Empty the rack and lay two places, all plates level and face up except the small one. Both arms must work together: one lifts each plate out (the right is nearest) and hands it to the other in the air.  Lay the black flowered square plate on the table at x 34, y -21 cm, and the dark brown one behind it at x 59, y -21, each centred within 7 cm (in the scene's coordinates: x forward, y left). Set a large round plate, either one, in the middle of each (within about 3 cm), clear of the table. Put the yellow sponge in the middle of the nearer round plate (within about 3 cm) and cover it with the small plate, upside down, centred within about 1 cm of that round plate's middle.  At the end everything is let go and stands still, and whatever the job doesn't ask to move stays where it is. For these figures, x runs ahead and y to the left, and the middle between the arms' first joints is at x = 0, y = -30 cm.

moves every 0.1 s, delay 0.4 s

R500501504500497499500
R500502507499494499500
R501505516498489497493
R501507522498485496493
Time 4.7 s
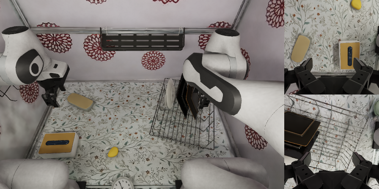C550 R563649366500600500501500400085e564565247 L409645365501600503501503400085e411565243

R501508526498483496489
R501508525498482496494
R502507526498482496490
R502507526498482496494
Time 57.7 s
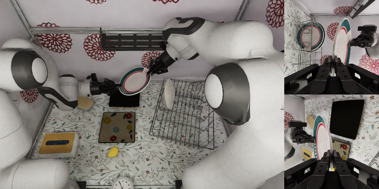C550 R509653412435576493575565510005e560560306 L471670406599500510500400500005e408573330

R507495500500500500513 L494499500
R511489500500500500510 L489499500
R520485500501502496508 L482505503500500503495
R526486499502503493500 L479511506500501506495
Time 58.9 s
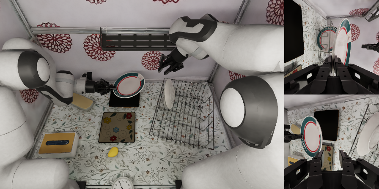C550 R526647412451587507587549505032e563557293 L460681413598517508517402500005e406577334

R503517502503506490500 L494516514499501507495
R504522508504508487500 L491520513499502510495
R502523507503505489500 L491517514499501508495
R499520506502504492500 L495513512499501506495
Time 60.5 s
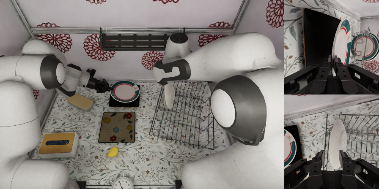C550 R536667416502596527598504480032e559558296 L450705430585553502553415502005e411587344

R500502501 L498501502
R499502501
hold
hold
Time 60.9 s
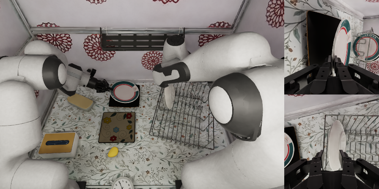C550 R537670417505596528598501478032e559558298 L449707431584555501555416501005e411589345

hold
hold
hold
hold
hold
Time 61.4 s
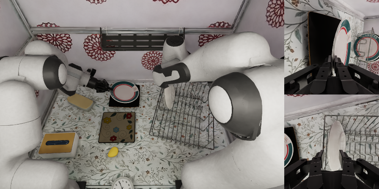C550 R537670418506596528598500478032e559558299 L449707431583555501555417501005e411589346

hold
R500504500 L501503500
R500508501 L501506500
R500516503 L502512501
R500521504 L503517502
R501518503500500498500 L503515503500500500495
R503512502500500497500 L502512502
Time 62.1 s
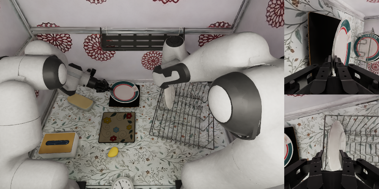C550 R537671418506596529598500479032e559558300 L449707431583556501556417501005e411589346

R507501500499502491500 L501504502500500501514
R511496498497503487500 L500500501500500502500
R512495498496504482500 L499498501500500504512
R510497498496504482500 L498498500500500505500
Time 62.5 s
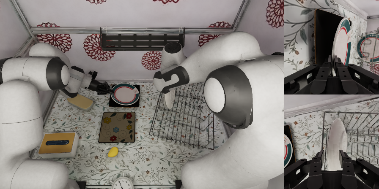C550 R537678419507596528598499479032e559560305 L449713431583556500556417501005e412592348

R510501499496504481500 L495498499500500506507
R508503500496504481500 L492500498500500506508
R507502500496504481500 L486500498500500505507
R505502500497504483500 L482500498500500504500
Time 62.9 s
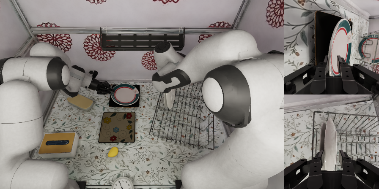C550 R541678418527593524595478476032e558560307 L449713432581559500559419501018e412592347

R503500501498502491500 L487501499
R501499502499501496486 L492496498
R501499501499501497486 L494494498500500502500
R500500500499501497489 L492492498
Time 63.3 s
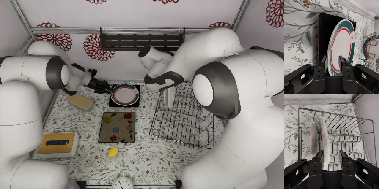C550 R545679417553583517584452473032e554563314 L445711432576565501565424501026e413589346

R498501500499500497500 L493494498
L496499498
R500499500500501499484 L497499499
R498500501500501500484 L497496499
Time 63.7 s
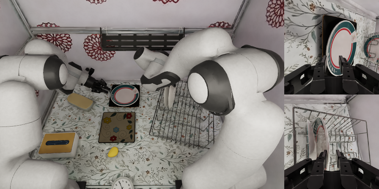C550 R545680417559579514579446472019e552565317 L441709432575566501566425501027e412588344

R497501501500500500487 L497494499
R497501500 L497497498
R498501500500500500495 L498501498
R498501500499500500495 L499503499
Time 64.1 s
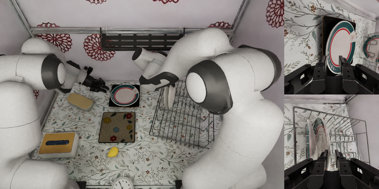C550 R545680417560578514578445472011e552565318 L440706432575566501566425501027e412586343

R498501500 L500503499
R498501500 L500502499
R499501499 L500502500
R499501499
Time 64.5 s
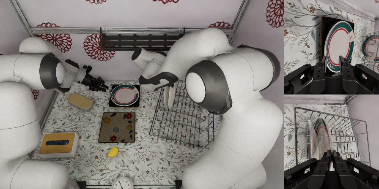C550 R544680418560578514578445472005e552566319 L439705432575566501566425501027e412585342

R499501499
R499501499
hold
hold
hold
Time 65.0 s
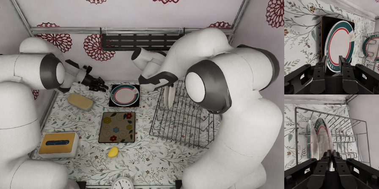C550 R544680418561578514578444473005e552566319 L439705432575567501567425501027e412585342

R498498500500501498495
R497495500500501497495
R494485502499501495495
R494475504499501494495
R495463505500501495495
R497460504
R501468502500500499495
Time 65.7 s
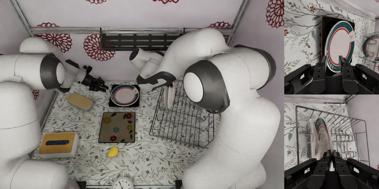C550 R542680417563577513577442473005e550566320 L439705432574567501567426501027e412585342

R504467501
R504466500501500500495
R504464500
R510463498502499505495
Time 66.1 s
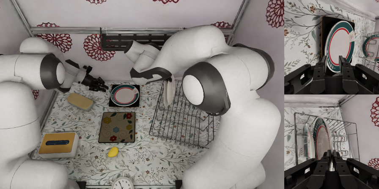C550 R540670418566574511574438472005e549566318 L439705432574567501567426501027e412585342

R516467497503499508495
R519469498504498509495
R520469496504497509495
R517472495504497511495
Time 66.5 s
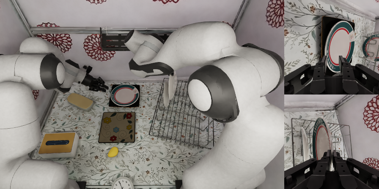C550 R541656418564576511575440473005e552563311 L439705432574567501567426501027e412585342

R521470495504498512495
R521470495503497514495
R515472495502495516495
R503483497498494517495
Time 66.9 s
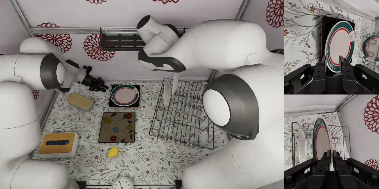C550 R547644417552584516584453472005e557558299 L439705432574567501567426501027e412585342

R493492498495493516495
R483501502494493516495 L501498498500500498500
R483500502494493515495 L502495495500500497500
R484499501493492515495 L506486489500499491500
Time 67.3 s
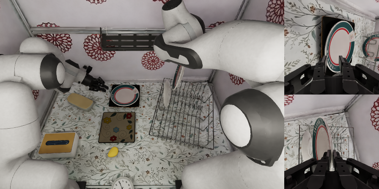C550 R554634415531593520594474476005e561557288 L439705432574567501567426501027e412585342

R483499500492492516495 L509478483501498487500
R480502502493492517495 L510472479502498484504
R480503502495493516495 L510472477501498483500
R475507500497493516495 L512472478501498483506
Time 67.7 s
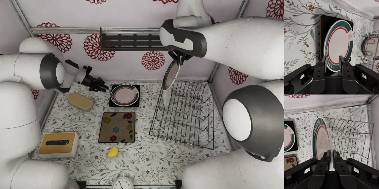C550 R547635414505599512599496488005e563557289 L440704431577564501564423502027e411584342

R471510499499493516495 L511474479501498484500
R481507500500496510495 L508483487501498490500
R483508501501497510495 L507483488501498490500
R475509500500496513495 L509480486501498488500
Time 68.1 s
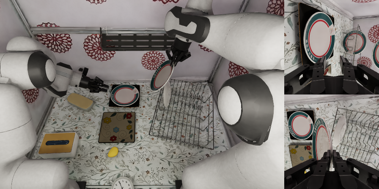C550 R537638415480598502598520498005e563557295 L444693422589545503545411502031e407580338

R477510499500497512495 L507481484501499489500
R480512501501497510495 L505483486501499490505
R479507500501496511495 L508481488501499489505
R479507499501496511495 L508483487501498490500
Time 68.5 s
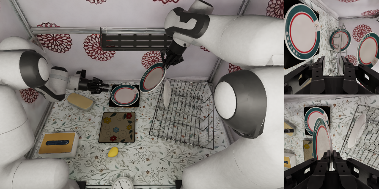C550 R529642415465594499594535504005e562558298 L447687417595531506531405502033e405578335

R488505501501498507495 L504489491501498494500
R491502501501499505495 L503489493501499495500
R491500499500498505495 L503490494500499495500
R490502499500498505495 L503492493500499495500
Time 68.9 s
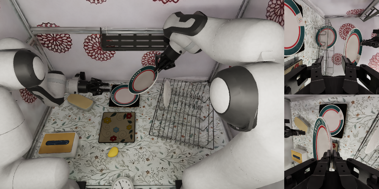C550 R517649414447585496584553509005e561559302 L451678411599513507513401501039e403576333

R493501500500498504495 L503492494501499496500
R494499501501499503495 L503493496501500496500
R494498500501499503495 L502493496500500497500
R495499500500499503495 L502495497500499498500
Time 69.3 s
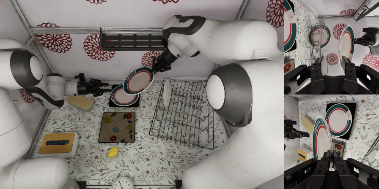C550 R513651414441580495580559511005e560559305 L452675408599506509506400501039e402575332

R496500500500499503495 L501495497500499497500
R496499500 L502494496501499497500
R498497500 L501496497
R499496500 L501498499
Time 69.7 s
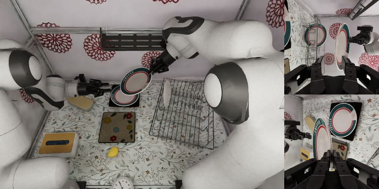C550 R510653414436577494576564513005e560560307 L453673406600501509501400501039e402575331

R500495500 L501498499
R500496500
R500497499
R501498499
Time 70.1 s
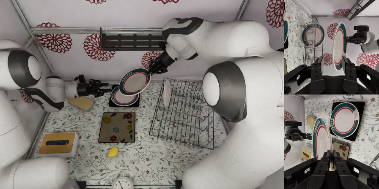C550 R508654414435575493574566513005e559560308 L453672405600499510499400500039e402575331

hold
hold
hold
hold
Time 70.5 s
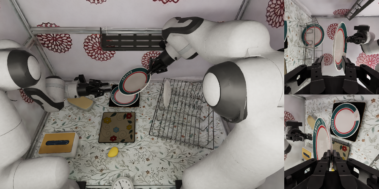C550 R508653414435575494574566513005e559560308 L453671405599498510498400500039e401574331

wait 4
L506499500
L511499501499501501500
L521499501
L523499502
L521500502500500501500
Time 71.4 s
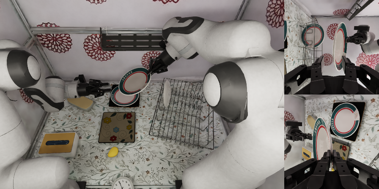C550 R508653414435575493574566513005e559560307 L454671405599498510498400500039e402574330

L515501501500500501491
L511499502500500501491
L510500501500500500494
L509500501
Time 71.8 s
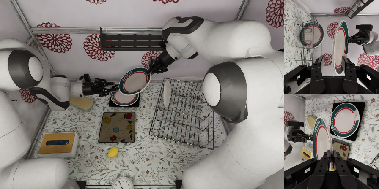C550 R508653414435575493574566513005e559560307 L461670405600499509499400500039e404574330

L507500501
L505501501
L506501501500500500483
L507501501500500500483
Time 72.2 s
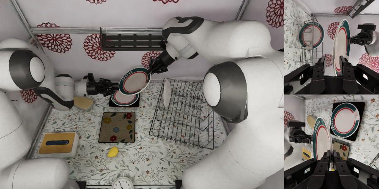C550 R508653414435575493574566513005e559560307 L467670406600500509500400500030e406573330

L505501501500500500485
L502501501500500500481
L500500501500500500487
L501500501500500500490
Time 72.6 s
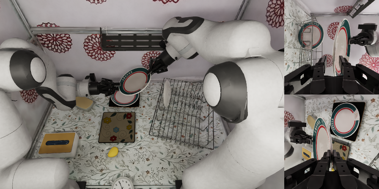C550 R508653414435575493574566513005e559560307 L469670406600500509500400500028e407573330

hold
hold
hold
hold
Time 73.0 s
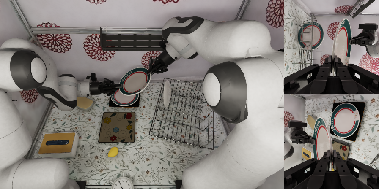C550 R508653414435576493574565514005e559560307 L470670406600500509500400500005e407573330

hold
R499500500500500501514
hold
R500500500500500501516
R502501500500499499507 L500499500
R507495500500500499513 L494498499
R511489501500500500510 L488499498
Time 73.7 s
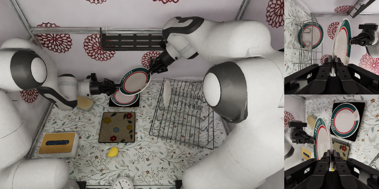C550 R508652414434575493574566513011e559560307 L470671406600500509500400500005e407573330

R518485501501501497508 L482503493499500502496
R521486500501502493500 L480506489499501503496
R519494498502504487500 L484510484500501506496
R517501498503506484500 L488513483500502507496
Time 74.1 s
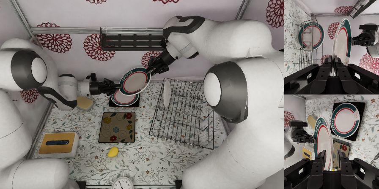C550 R510651414434575493574566514028e560560307 L469671407600500510500400500005e407573330

R516507497504507482500 L491516481499502508496
R515507497504507481500 L491516481500502508496
R517505497504507481500 L490517482500501509496
R516505497504506482500 L491516481500501508496
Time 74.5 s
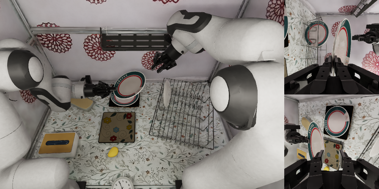C550 R518646414444583498582556511032e561559301 L462675403599507509506400501005e405572328

R517506498504506482500 L491515481500501508496
R517506498504507481500 L490516481499501508496
R513509500504507481500 L490516482499501509496
R509512501504507482500 L491515482500502508496
